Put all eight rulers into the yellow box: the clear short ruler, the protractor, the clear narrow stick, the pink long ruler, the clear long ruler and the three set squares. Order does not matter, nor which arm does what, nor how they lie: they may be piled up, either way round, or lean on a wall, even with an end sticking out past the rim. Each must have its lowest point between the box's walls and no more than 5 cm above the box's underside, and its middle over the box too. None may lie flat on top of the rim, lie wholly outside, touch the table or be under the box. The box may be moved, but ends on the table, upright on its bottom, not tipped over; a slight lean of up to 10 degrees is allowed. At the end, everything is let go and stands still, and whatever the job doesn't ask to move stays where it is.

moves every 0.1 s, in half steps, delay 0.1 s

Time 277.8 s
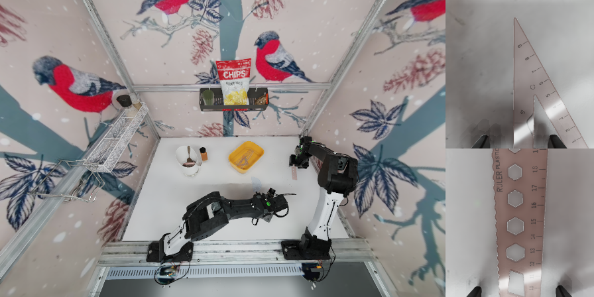C549 R623698383502599515597502474041 L555698313522593529582498443042

R501524504494500500482 L500528500499502504466
R501524504494500500493 L500526500499502504466
R501524504494500500493 L500526500499502504483
R503524506496500501493 L500526500
R503510509 L500526500
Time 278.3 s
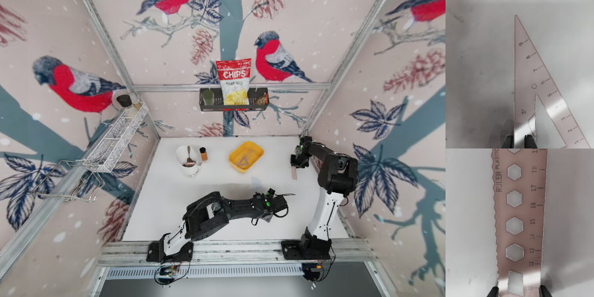C549 R623698384502599515597502474031 L555698313522593529582498443007

R503496509 L500526500
R501476501497500500471 L503510500
R500460497 L506492503
R499448496 L504474501499502504493
R500432497 L501456501499502504493
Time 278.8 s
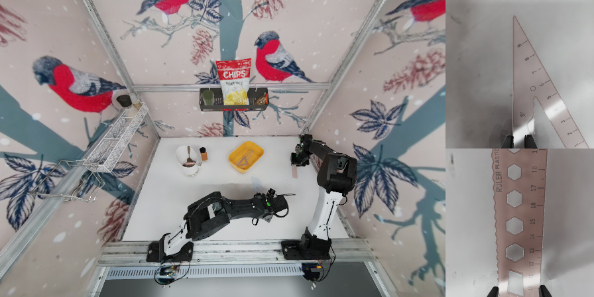C549 R624695385502599514597502474030 L556698313521593529582499443004

R500432500 L500440500
R500436497 L497430500
R499450496 L496430499
R499464493 L496432499
R500468497 L496444499
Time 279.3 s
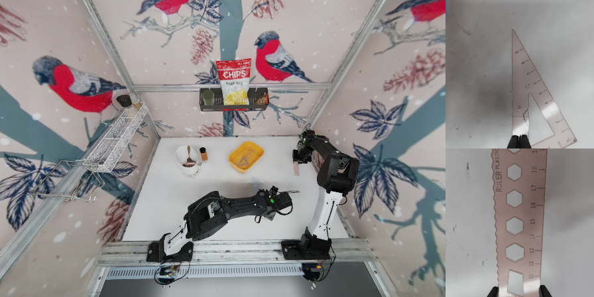C549 R624689385502599511597501474030 L556692314518594528582501443000

R500468503 L497450500
R501466504 L500456500502500493500
R500466506506500497490 L504456501502500493500
R501468507506500497490 L506456503503500492500
R501476507 L504458501502500493500
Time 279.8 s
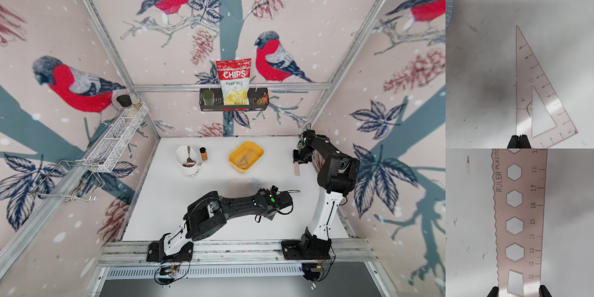C549 R624686385502599512597501474030 L555690313517595527582502443000

R501490501 L507462502503500492500
L507474502502500493500
R500508497 L504490501
R500508497
R499508499 L500506500
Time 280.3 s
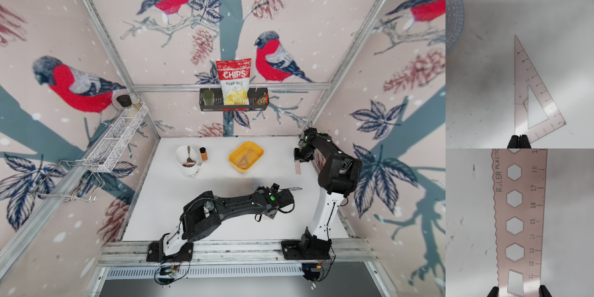C549 R624684385503599513597501474030 L556684314521594529582499443000

R499508499 L500506500
R499508499 L500506500
R500506497 L500506500
R500506497 L500506500
R499506499 L500506500
R499506499 L500506500
R499506499 L500506500
R500506497 L500506500
R500506497 L501524499499502501539
R500506497 L504540499500502500539
R499506499 L504556499500500500525
R500506500 L499572499
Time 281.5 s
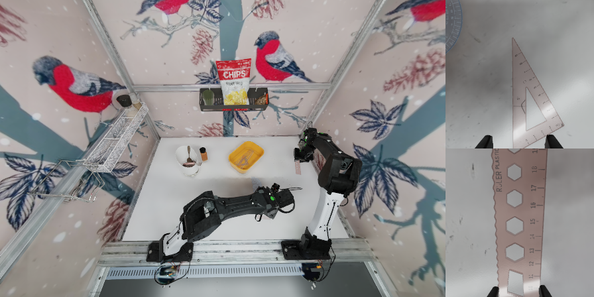C549 R624684385503599513597501474030 L557685314522593529582498443038

R500504500 L496576499
R500504500 L496572499
R500504500 L497562500
L497554500
L496550499
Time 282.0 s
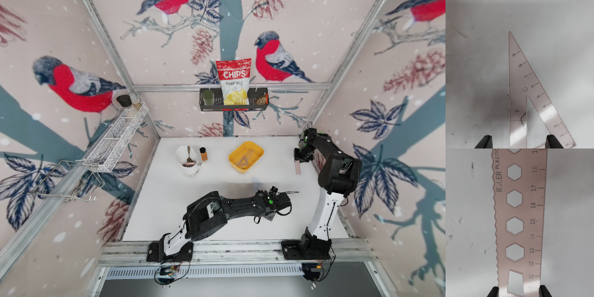C549 R624684385503599513597501474030 L558694314522593529582498442038

L492548497
L489548497497500506500
L487550496498500507500
L483552494498500507500
L480552491498500507500
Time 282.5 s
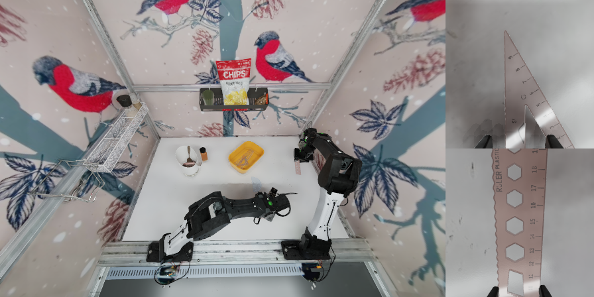C549 R624684385503599513597501474030 L558698314523593529582498442038

L480540494498500507500
L485524495
L485524495497500506500
L485524495497500506500
L485524495498500507500
L485524493498500507500
L485524493497500506500
L485524495497500506500
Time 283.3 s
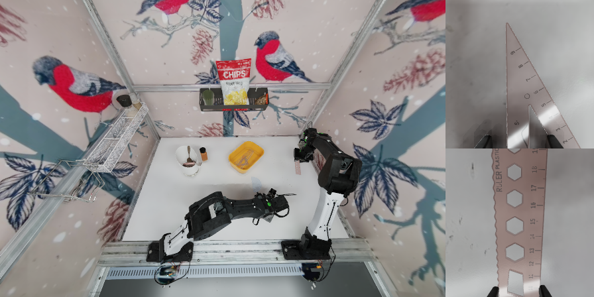C549 R624684385503599513597501474030 L557699314523593529582498442038

L483522494498500507500
L485522493498500507500
L483524494498500507500
L483522494498500507500
L483522494497500508500
L483522494497500508500
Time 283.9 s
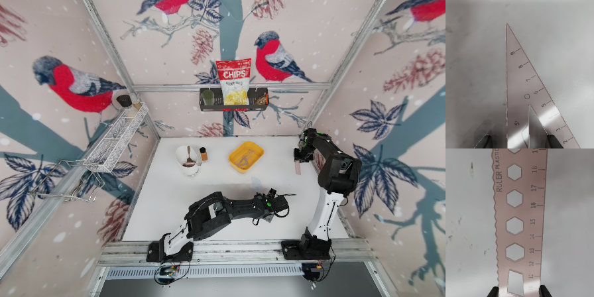C549 R624685385503599513597501474030 L557699314523593529582498442038

L483522494497500508500
L483520494497500508471
L482518495496500507471
L483518494496500507484
L482518493497500508493
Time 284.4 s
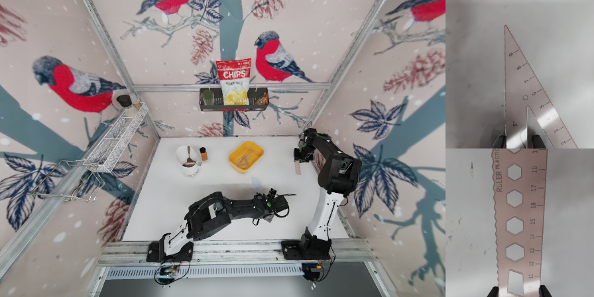C549 R624685385503599513597501474030 L558699314524592530582497442018

L483518491497500508493
L482518493497500508493
L482518495497500508490
L482516495497500508490
L487502496497500508490
L492488497497500508490
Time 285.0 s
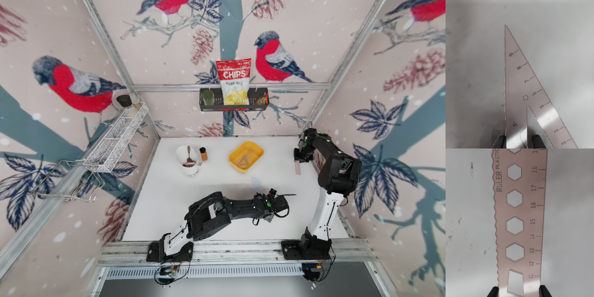C549 R624685385503599513597501474030 L558699314524592530582497442018

L492470497497500508490
L492452497497500506490
L499434499
L507414502
L514408503503500494490
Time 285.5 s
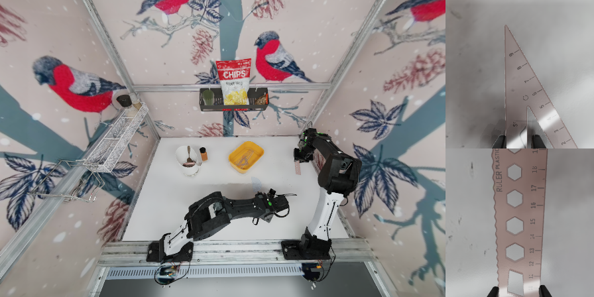C549 R624685385503599513597501474030 L554698313517595527582501442018

L518406505504500490490
L517418506503498489490
L515428507503498489490
L518432507504498487490
L521436507505500485490
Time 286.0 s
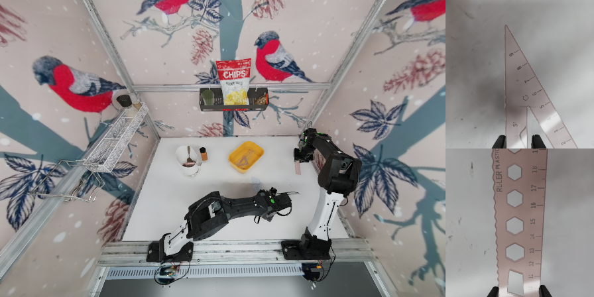C549 R624685385503599513597501474030 L554693312514596526581504442018

L521438507505500485490
L522438509506498483490
L521442507505498485490
L517458506504500487490
L507482504
